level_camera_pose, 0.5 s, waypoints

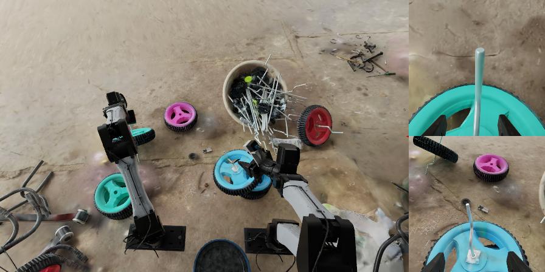R 157 775 394, -61 51 61, 68 -6 73, 59. L -406 931 694, -12 88 46, 97 -1 26, 49. Camera 1089, 0 84 54, 100 1 0
R539694348439551561568494573059 L398733424488588546597499526049

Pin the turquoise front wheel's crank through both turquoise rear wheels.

R539694348440552561569494573060 L398739427491588547597498524048
